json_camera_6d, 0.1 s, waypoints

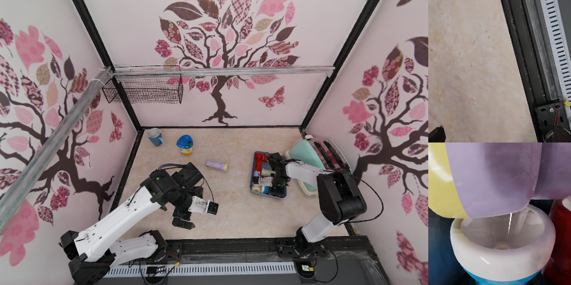R 305 252 902, 1 64 77, 25 -75 62, 45. L -68 259 646, 33 63 70, -26 78 -57, 93. Camera 879, 0 -64 -76
{"right": {"position": [0.305, 0.252, 0.902], "rotation": [-0.969, -0.184, 0.164, 0.246, -0.748, 0.617], "gripper": 0.045}, "left": {"position": [-0.068, 0.259, 0.646], "rotation": [0.908, -0.010, -0.420, -0.257, 0.778, -0.574], "gripper": 0.093}}

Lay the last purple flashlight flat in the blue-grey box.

{"right": {"position": [0.306, 0.250, 0.898], "rotation": [-0.969, -0.182, 0.168, 0.248, -0.741, 0.624], "gripper": 0.042}, "left": {"position": [-0.068, 0.258, 0.646], "rotation": [0.905, -0.011, -0.425, -0.260, 0.775, -0.575], "gripper": 0.094}}
